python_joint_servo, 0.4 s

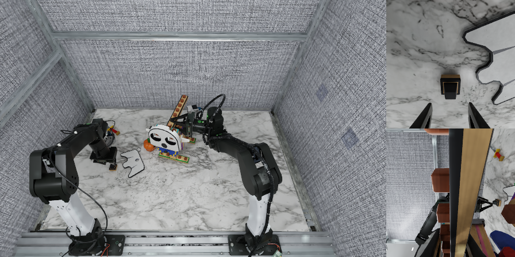R joints 22 111 72 40 -57 91, 421 19 252, 18 98 1, 0 1 -100, 27. L joints 5 105 76 -60 0 6, 333 332 59, 1 0 -100, -1 -100 0, 44. Camera -128 -60 869, 64 -1 -77, 0 -100 1
right.servo_j([0.384, 1.941, 1.265, 0.706, -1.002, 1.588])
right.gripper.move(0.027)
left.servo_j([0.096, 1.834, 1.323, -1.048, 0.008, 0.098])
left.gripper.move(0.044)

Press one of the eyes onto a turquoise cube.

right.servo_j([0.386, 1.936, 1.256, 0.704, -1.001, 1.588])
right.gripper.move(0.000)
left.servo_j([0.094, 1.853, 1.256, -0.961, 0.008, 0.096])
left.gripper.move(0.045)
